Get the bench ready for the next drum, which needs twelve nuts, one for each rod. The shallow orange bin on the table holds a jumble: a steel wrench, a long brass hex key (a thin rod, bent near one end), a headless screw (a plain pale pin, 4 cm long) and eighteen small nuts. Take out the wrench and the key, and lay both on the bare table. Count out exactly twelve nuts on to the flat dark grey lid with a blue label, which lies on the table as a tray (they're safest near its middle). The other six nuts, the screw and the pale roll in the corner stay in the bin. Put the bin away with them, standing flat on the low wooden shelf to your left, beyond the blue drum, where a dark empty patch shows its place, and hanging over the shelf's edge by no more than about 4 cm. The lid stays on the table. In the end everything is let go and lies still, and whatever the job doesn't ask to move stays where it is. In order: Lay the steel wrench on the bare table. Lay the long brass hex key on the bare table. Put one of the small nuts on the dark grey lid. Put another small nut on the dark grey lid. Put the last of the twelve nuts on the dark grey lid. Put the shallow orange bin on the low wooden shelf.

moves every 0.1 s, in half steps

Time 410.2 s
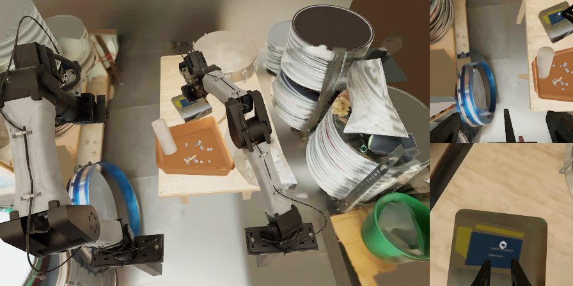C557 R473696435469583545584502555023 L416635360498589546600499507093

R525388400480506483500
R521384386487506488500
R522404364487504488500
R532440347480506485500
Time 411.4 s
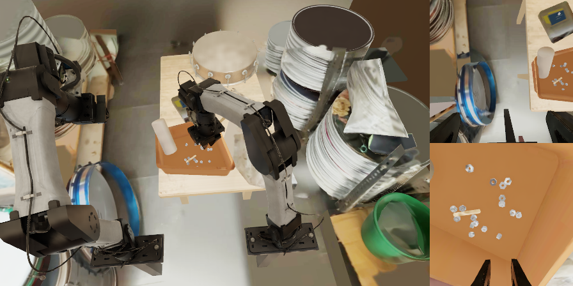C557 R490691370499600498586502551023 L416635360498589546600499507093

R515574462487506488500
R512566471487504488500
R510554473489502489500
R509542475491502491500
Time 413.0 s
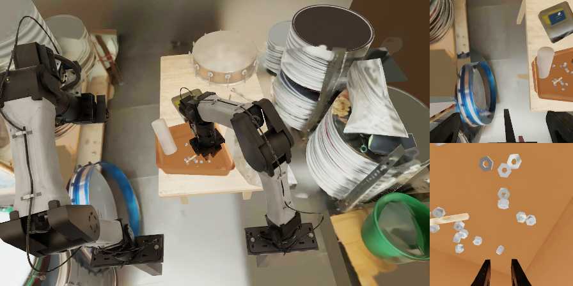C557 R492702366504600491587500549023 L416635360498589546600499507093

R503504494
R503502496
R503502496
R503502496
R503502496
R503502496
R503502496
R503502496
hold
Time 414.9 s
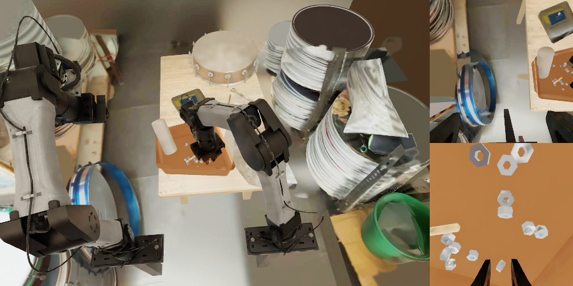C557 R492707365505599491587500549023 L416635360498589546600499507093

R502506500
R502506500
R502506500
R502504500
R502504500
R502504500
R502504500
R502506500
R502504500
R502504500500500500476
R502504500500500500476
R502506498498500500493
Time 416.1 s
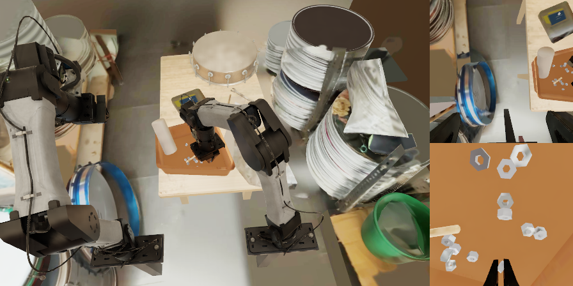C557 R492707365505600492587500549007 L416635360498589546600499507093

R502504498498500500493
R502504498498500500493
R502504498
R502504498
R502504498
R503504496
R502504498
R502504498
R502504498
R502504498
R500474502504500503493
R499446506507500505493
R491398525517498510493
R480354546528498518493
R455340599544496530493
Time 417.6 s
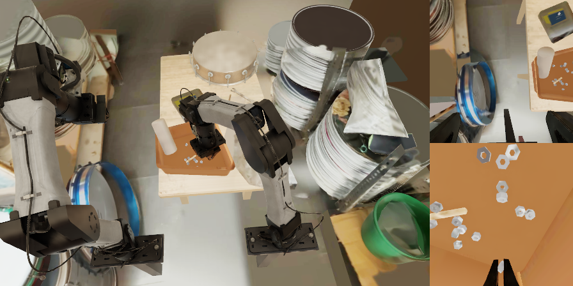C557 R491698367503600495587500549007 L416635360498589546600499507093

R445352630554496535493
R447398644548494531493
R452432651545494526493
R451460657541492524493
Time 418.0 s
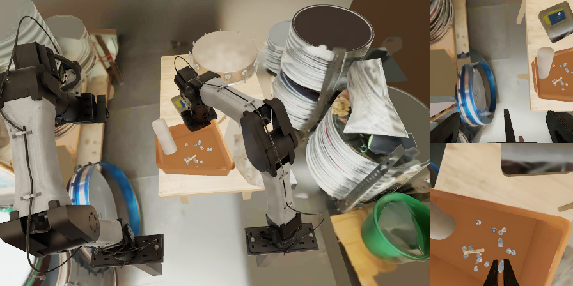C557 R481684389485597521586502550007 L416635360498589546600499507093

R454480651536492519493
R454486651536492519493
R450480653540492521493
R451498647540492521493
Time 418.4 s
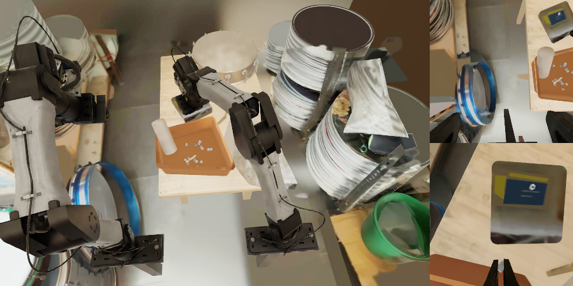C557 R472687413475588539585501552007 L416635360498589546600499507093

R456520639536492521493
R467540611526492516493
R477548586521492513493
R482528560517494510493
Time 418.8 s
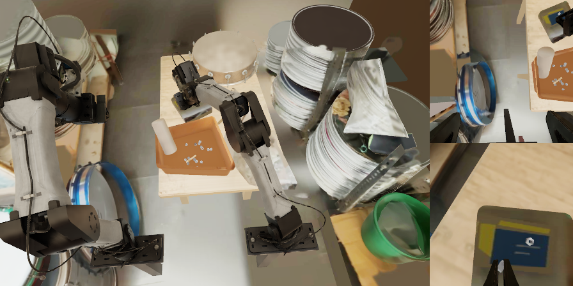C557 R466699430468580551585500553007 L416635360498589546600499507093

R486508547515494510493
R491492537511494508493
R494488531509496507493
R498482528507496505493
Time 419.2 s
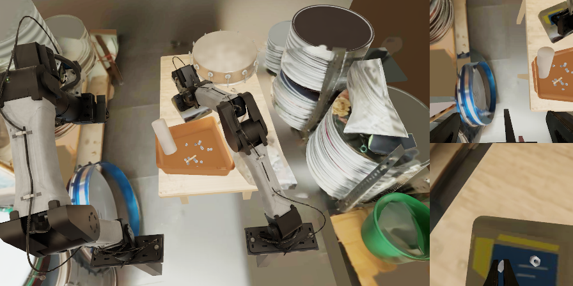C557 R464702433466577553584500554007 L416635360498589546600499507093

R499482524505496505493
R501480520506496503517
R501480520504496503517
R501480520504496503513
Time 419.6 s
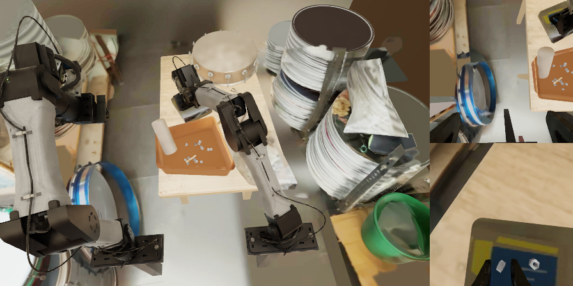C557 R464702433465577554584500555022 L416635360498589546600499507093

R500480518504498503500
R502480516504498503500
R502480516503498504500
R502480516504498503500
R502480516
R502480516504498503500
R502480516504498503500
R502480516504498503500
R502480516504498503500
R502480516504498503500
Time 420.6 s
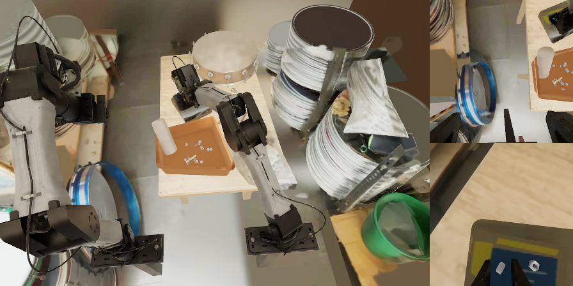C557 R464702434465577554584500555023 L416635360498589546600499507093

R502480516503498504500
R500482512
R499490506
R496492501
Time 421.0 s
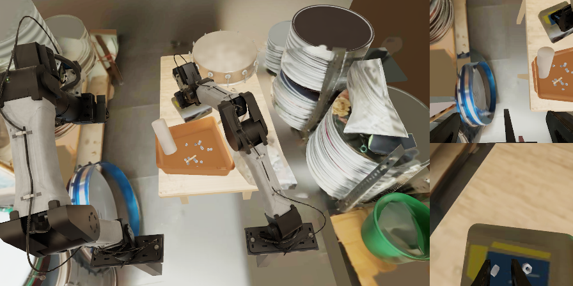C557 R465701435464576554584500555023 L416635360498589546600499507093

R496492501
R496492501
R498492502
R496492501
R497492504
R497492504
R497492504
R498494502
R498494502
R498494502
R499466494500500500500
R500438486498500498500
R500392466498500498500
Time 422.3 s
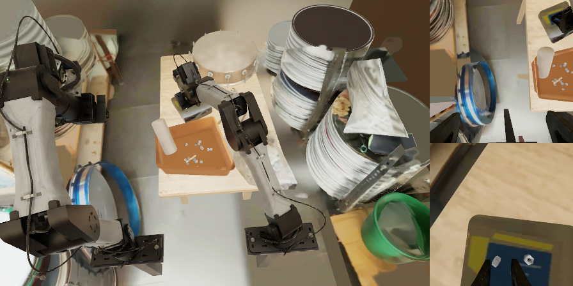C557 R466702433466580550584501555023 L416635360498589546600499507093

R498344453502502500500
R498326425506504501500
R488318404510506503500
R495364370504508501500
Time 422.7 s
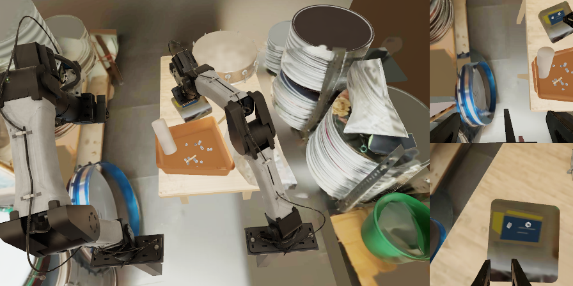C557 R466683420469583546583501555023 L416635360498589546600499507093

R508428350494510497500
R520488345487512492500
R526512346483514490500
R523544370487514490500
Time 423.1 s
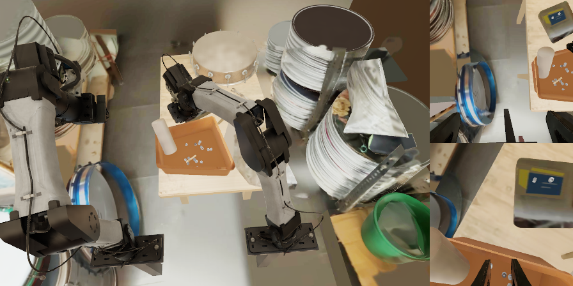C557 R468682395474588539584501554023 L416635360498589546600499507093

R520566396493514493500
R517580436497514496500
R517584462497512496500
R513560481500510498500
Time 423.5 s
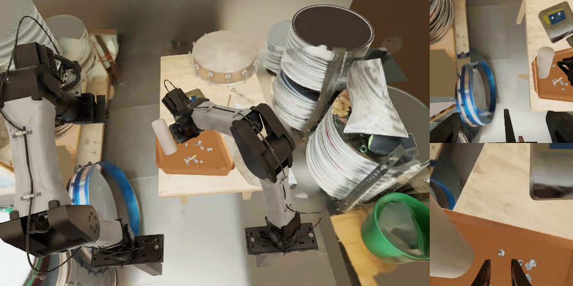C557 R469695386476590537586501551023 L416635360498589546600499507093

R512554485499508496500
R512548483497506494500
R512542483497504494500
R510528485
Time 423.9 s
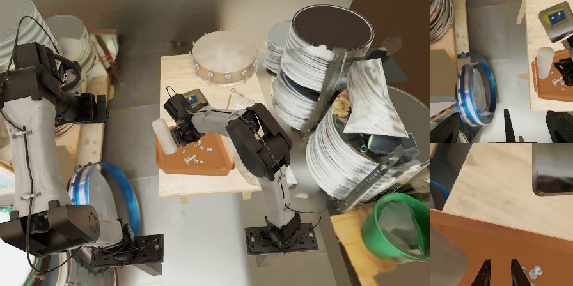C557 R469700386477590537587501550023 L416635360498589546600499507093

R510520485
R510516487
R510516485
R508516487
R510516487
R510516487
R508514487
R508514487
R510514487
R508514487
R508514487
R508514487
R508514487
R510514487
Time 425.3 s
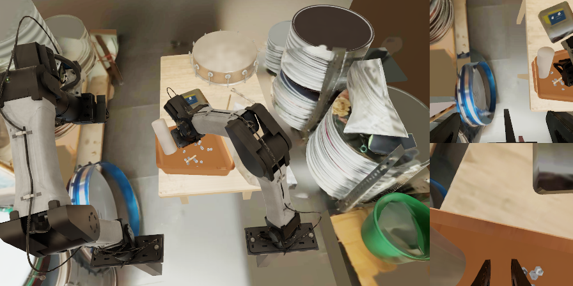C557 R469701385478590537587501550023 L416635360498589546600499507093

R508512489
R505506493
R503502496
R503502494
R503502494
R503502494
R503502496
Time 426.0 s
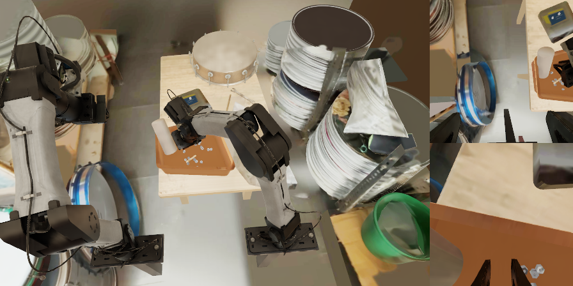C557 R470702384479591536587500549023 L416635360498589546600499507093

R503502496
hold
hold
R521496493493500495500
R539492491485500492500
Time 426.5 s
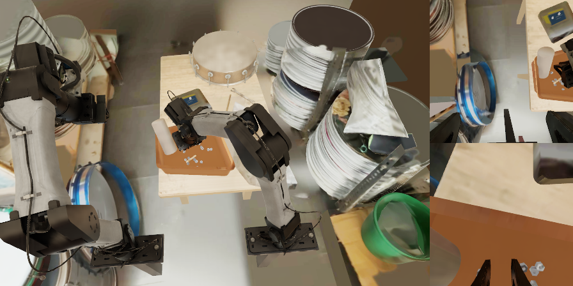C557 R472703382482592534587499549023 L416635360498589546600499507093

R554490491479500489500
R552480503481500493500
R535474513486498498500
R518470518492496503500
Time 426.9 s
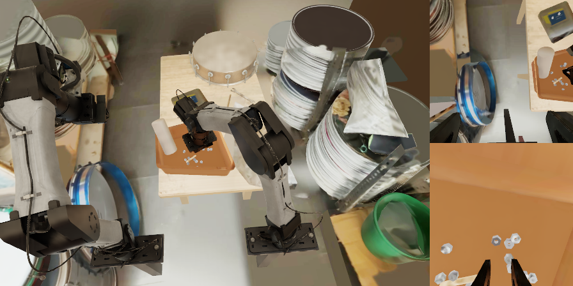C557 R482705379492597521588497547023 L416635360498589546600499507093

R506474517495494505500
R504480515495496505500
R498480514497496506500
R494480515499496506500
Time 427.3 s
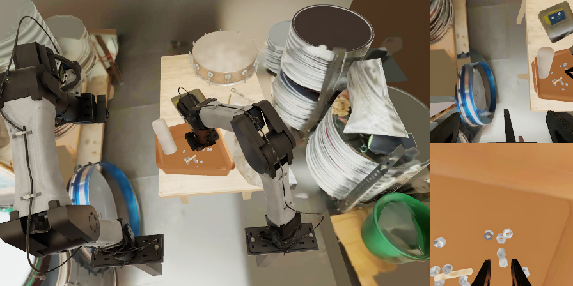C557 R484705379493598518588498548023 L416635360498589546600499507093

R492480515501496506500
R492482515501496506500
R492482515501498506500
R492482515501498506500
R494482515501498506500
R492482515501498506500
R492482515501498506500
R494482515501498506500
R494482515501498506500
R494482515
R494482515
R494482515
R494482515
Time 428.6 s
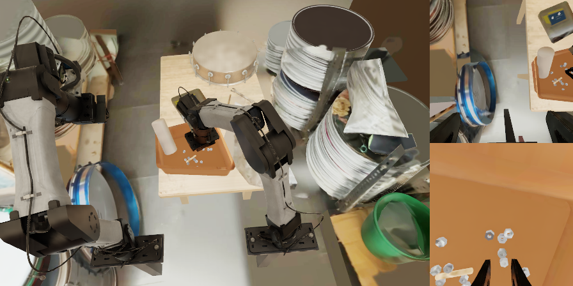C557 R484704379492598518588498548023 L416635360498589546600499507093

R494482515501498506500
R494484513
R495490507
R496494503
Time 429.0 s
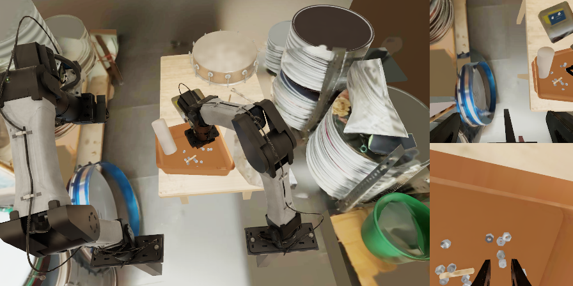C557 R484703381490598519587500549023 L416635360498589546600499507093

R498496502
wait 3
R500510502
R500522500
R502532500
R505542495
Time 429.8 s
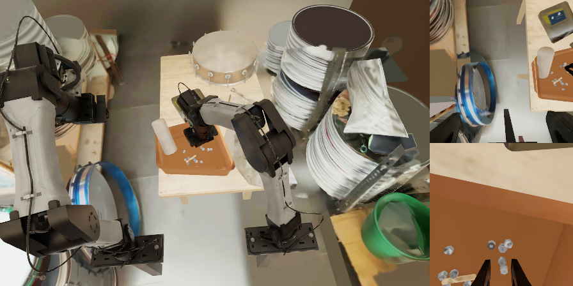C557 R482703383488597521587501549023 L416635360498589546600499507093

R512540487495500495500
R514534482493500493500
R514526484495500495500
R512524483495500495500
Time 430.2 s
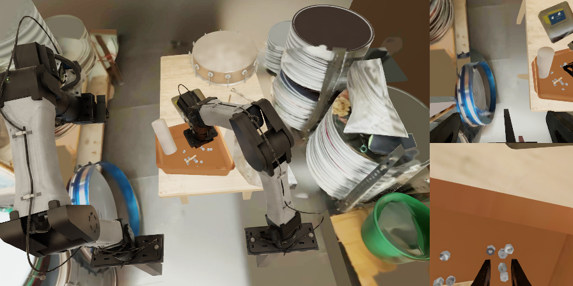C557 R482705383488597521587500549023 L416635360498589546600499507093

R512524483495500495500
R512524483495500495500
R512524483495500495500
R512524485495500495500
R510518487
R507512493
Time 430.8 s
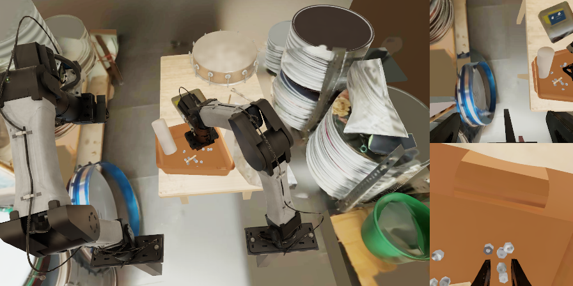C557 R483707382489598519587500549023 L416635360498589546600499507093

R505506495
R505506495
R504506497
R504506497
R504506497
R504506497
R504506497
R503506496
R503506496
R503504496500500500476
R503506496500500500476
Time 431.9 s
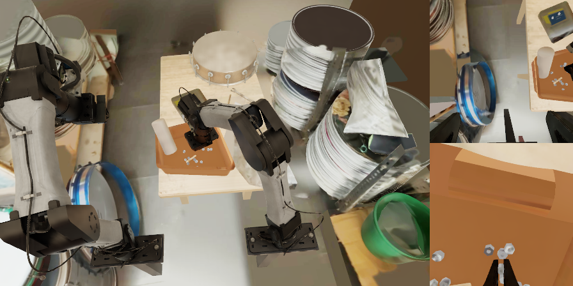C557 R483707382489598519587500549007 L416635360498589546600499507093

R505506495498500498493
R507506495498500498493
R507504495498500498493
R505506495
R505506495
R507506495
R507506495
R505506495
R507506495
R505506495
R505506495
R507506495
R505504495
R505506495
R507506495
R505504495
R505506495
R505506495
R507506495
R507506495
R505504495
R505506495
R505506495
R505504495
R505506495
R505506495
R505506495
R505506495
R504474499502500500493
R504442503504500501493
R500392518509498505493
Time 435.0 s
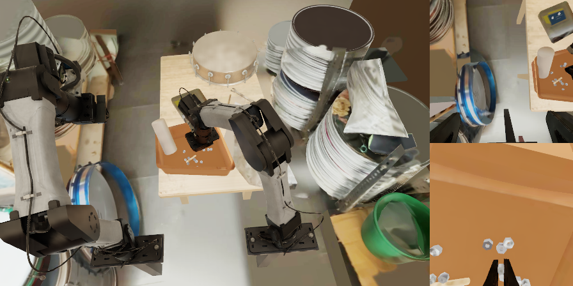C557 R485707379492599515587500549007 L416635360498589546600499507093

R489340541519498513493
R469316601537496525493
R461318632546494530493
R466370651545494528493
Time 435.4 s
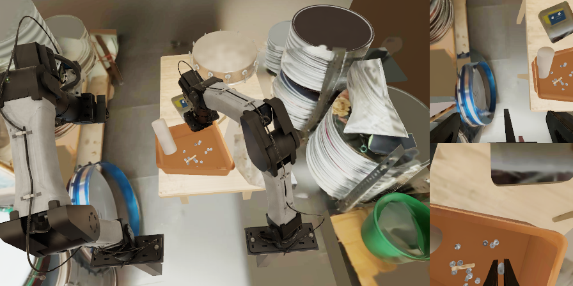C557 R483686393484595528587500550007 L416635360498589546600499507093

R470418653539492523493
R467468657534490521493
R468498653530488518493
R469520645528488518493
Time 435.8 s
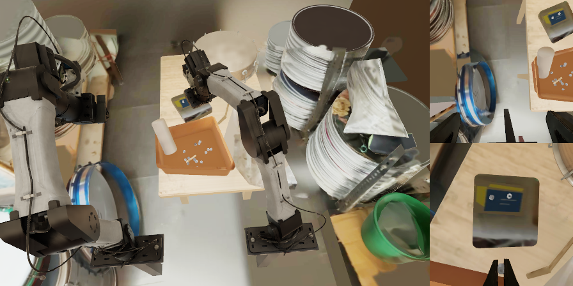C557 R479684419474586544586500551007 L416635360498589546600499507093

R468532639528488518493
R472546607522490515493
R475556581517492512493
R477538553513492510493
